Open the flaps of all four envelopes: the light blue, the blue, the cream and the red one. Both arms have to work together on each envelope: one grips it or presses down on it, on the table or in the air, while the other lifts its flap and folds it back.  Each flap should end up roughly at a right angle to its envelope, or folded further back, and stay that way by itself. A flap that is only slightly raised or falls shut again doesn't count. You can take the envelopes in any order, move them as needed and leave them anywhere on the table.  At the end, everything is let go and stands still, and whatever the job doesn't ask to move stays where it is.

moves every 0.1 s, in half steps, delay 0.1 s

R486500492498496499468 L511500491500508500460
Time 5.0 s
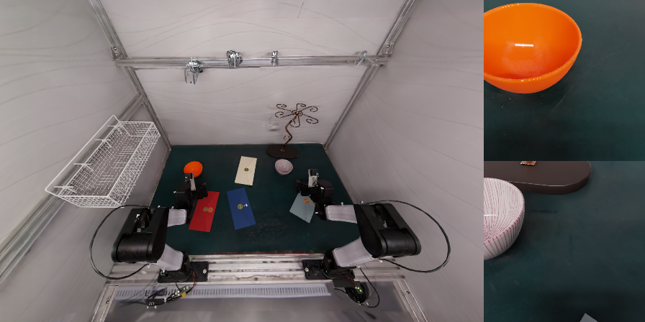C550 R589683364501544590600499500092 L436686362498548588600495505092

R469500485496494499468 L523500482500518500460
R450502474492490497484 L538498471500530503460
R438500466491488496500 L550488467503540502460
R432500462490486497500 L559482461505548503460
R431504456486486495500 L567484457505554503477
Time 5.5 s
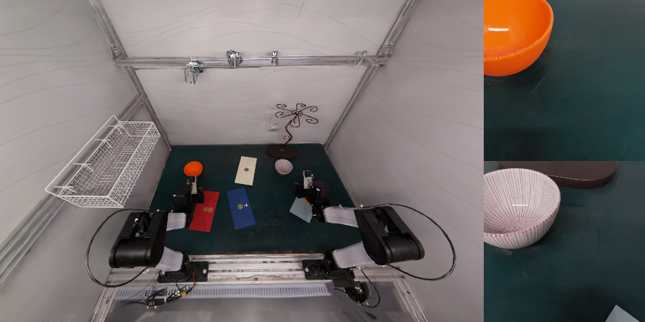C550 R578683360493547588600498509060 L441687356511549586599496490005

R427508454483488496500 L572488450502558504495
R427510451483488496500 L574492447500560503500
R457510464487494498500 L555492463502544501500
R460510467488496496500 L555496460502546501500
R453506467486494495500 L558498456500548503500
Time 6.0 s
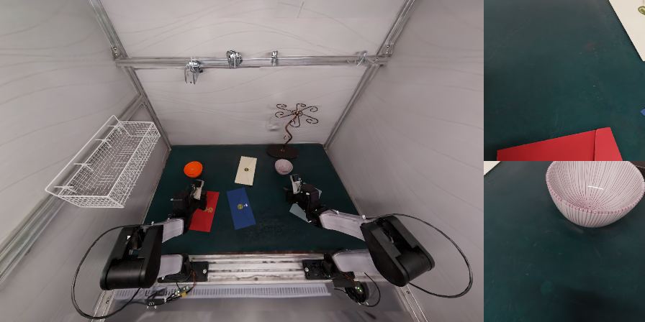C550 R564684353485553583598497520060 L451686349533549581593497464000

R436502459486490495500 L568496445500556503500
R426494460488488496500 L573492441500560503500
R427488465490490497500 L575496438500562503500
R427488468490490497500 L577496437499562502500
R455488480491496499500 L560492454502546501500
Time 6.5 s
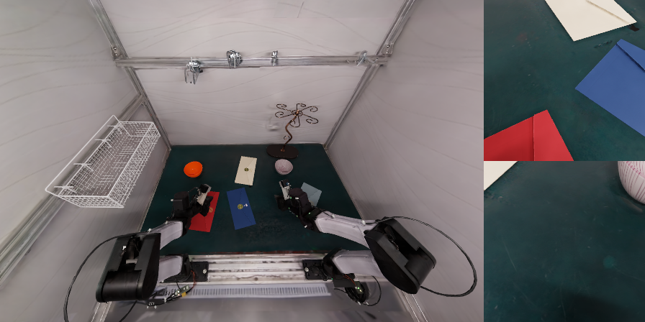C550 R550686344477561576595495532060 L461686340554551567579497438000

R456490479492498497500 L558486456503548500500
R448494476491496496500 L560480457506550499500
R431492469489492495500 L571478452506558499500
R422496465488488496500 L574478447506560499500
R455500478491496496500 L555478460505546496500
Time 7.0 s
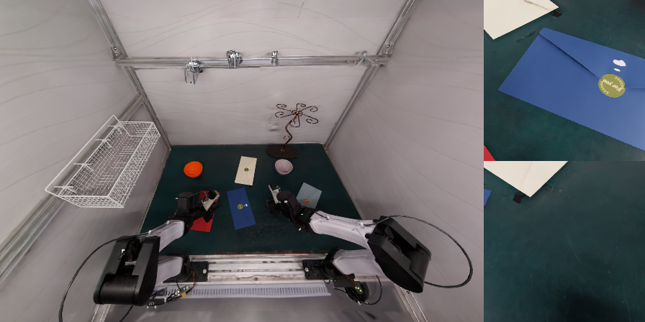C550 R536684338471565570591496541060 L472687331570553548558497418000

R457504477489496495500 L552482458502544497500
R450504474487494494500 L555486453502548497500
R432500472487490494500 L567484447501554498500
R428498466488488496500 L564486447500554497500
R450500474491494496500 L548486456500544497500
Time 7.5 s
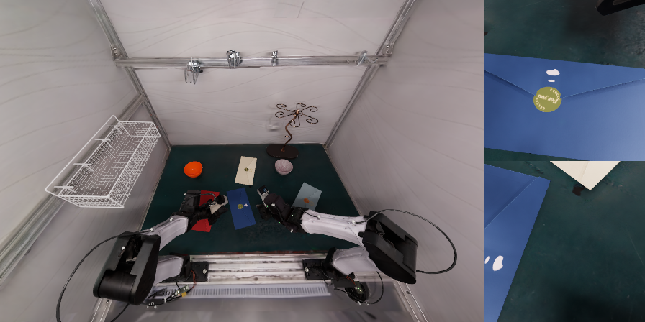C550 R523685332467570563587497550060 L482686324580553527533499405000

R463502479491496496500 L539488462500538497500
R468502483492498494500 L535488464498532496500
R470500486493498495500 L535486468499530494500
R471498489495498497500 L530486472499526494500
R482498495 L523486482499520494500
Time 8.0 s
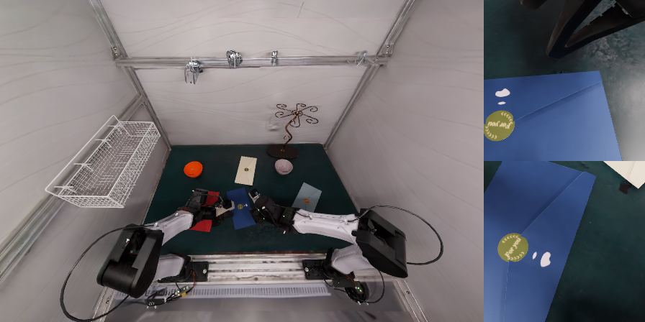C550 R515685327464574557583498555060 L489686317583554510512499401000

R483498496497500498500 L522484483499518494500
R485498494 L520484485497516493500
R482498495497500498500 L522484483497518493500
R480496493497498498500 L522484483497518493500
R479496495 L522484483497518493500
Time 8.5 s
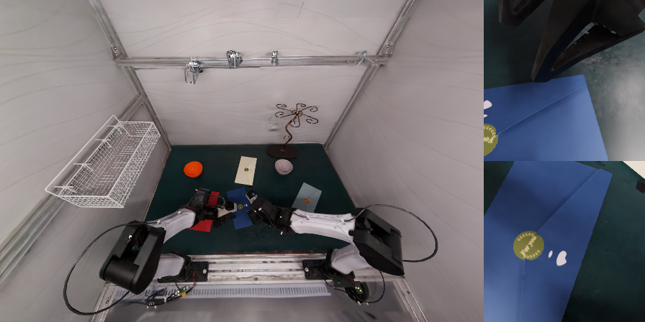C550 R512685326464575556583498556060 L491686315584555505506499400000

R485496497 L518484485497514493500
R490498497 L514484488497510493500
R494498501 L511484491497508493500
R496498502 L510484493497508493500
R496498502 L510484493497508493500
R496496502 L510484493497508493500
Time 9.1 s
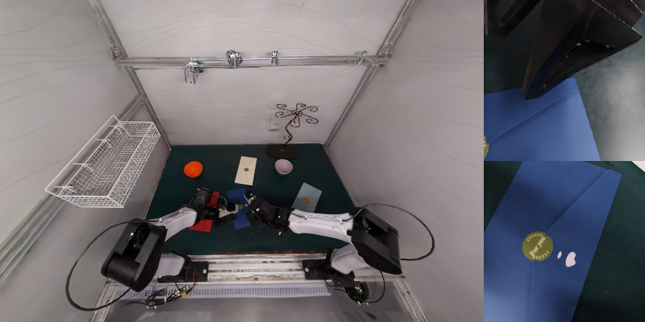C550 R511685325464575555582498557060 L492686314584555501502499400000

R496496502 L509486494499506494500
R497498500 L505492496
R500500500 L502496497
hold
hold
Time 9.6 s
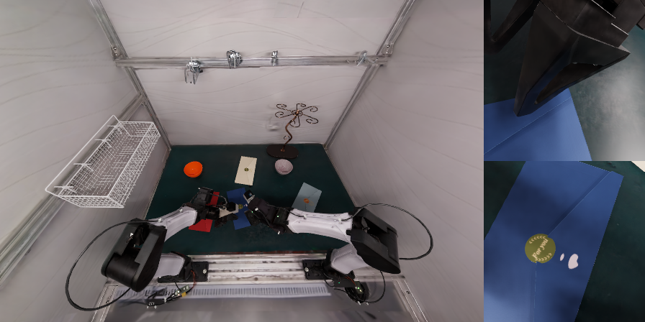C550 R510685325464576555582498557060 L493684313585552498499498400000

hold
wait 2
R494514505502500501500 L501518506
R488530511504500505500 L500536510
R481542516505500506500 L499552512
R480546518509500509500 L498556513
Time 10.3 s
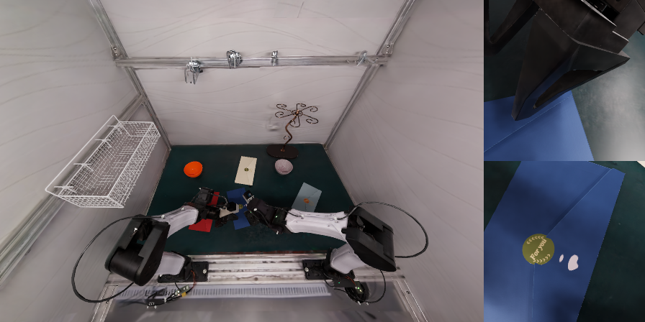C550 R509688326465576555583498556060 L493687314585553497499496400000

R489532512507500507500 L497540508
R497530505503500502500 L497536505
R500524503 L497532500
R503522500500500500500 L496530499
R508526496498498496500 L495530497
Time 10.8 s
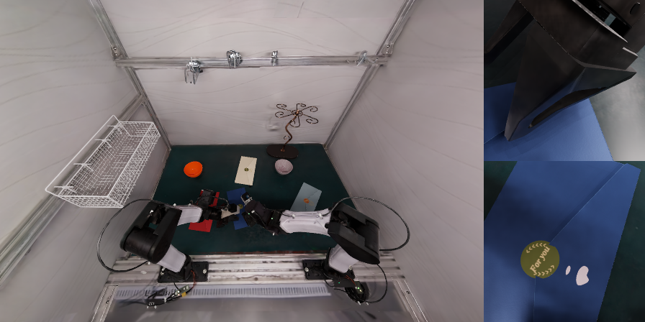C550 R507694327464574556583498556060 L494695315585553497498497400000

R509524494 L495526497
R509526494498498496500 L495526497
R509524494 L495524494
R510524493496498495500 L495522494
R511526491496498495500 L495524494
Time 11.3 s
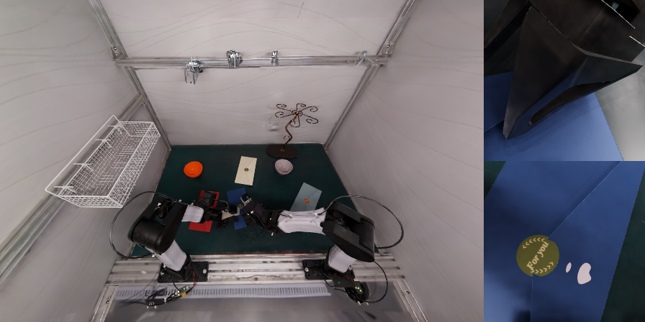C550 R507697327465575556583497556060 L494698316585552497498498400000

R511530491496498495500 L493528493
R511526491496498495500 L491528491
R510520493 L487528491495496507500
R510518493 L486528492496494509500
R510518493 L486528492496494509500
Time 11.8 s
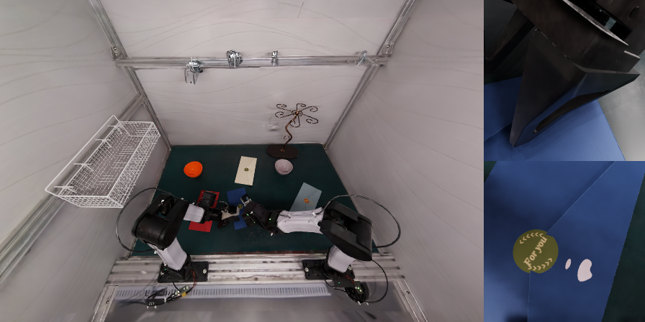C550 R507698327466576555583497556060 L495698316587549497496499400000

R510518493 L486528492496494509500
R510518493 L486528492496494509500
R510518493 L486526492495494511500
R509518491 L487526491495494511500
R510518493 L487526491494494513500
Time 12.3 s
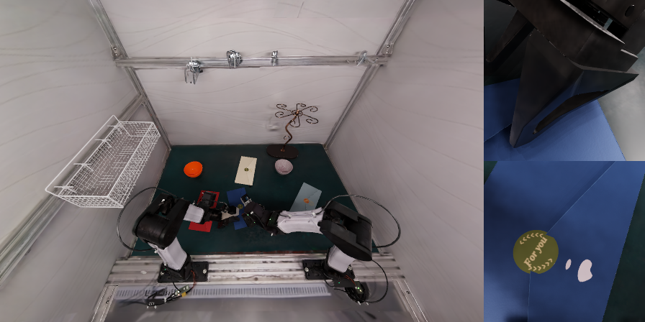C550 R507698327465576555583497556060 L495698316588547497496501400000

R510518493495498497500 L487524491494494513500
R510518493496498495500 L486524492492494511500
R509516491496498495500 L486524492492494511500
R509516491496498495500 L487524494492494511500
R510516493495498497500 L489524492492496511500
R509516491496498495500 L489524492492496511500
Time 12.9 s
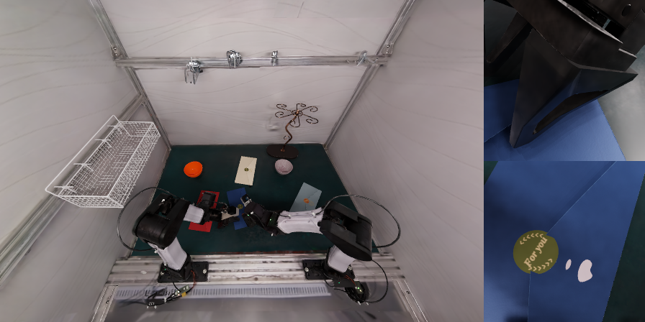C550 R507698327465575555583497556060 L495698316588547498496502400000

R509516491496498495500 L487524494492494511500
R509516491496498495500 L489524492492494511500
R510516493496498495500 L489524492492494511500
R510516493496498495500 L487524494494494513500
R516512499497502493500 L487524494492494511500
R519508501501504491500 L487524494492494511500
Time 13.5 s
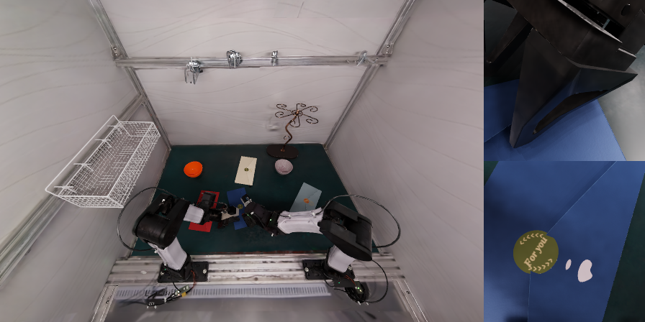C550 R507698327465575556583498556060 L495698316588547498496502400000

R524506505503506490500 L487524494492494511500
R527502507505508489500 L487524494492494511500
R527502507505508489500 L487524494492494511500
R529500508506508487500 L487524494492494511500
R534498511508510486500 L487524494492494511500
R535496513508512486500 L487524494492494511500
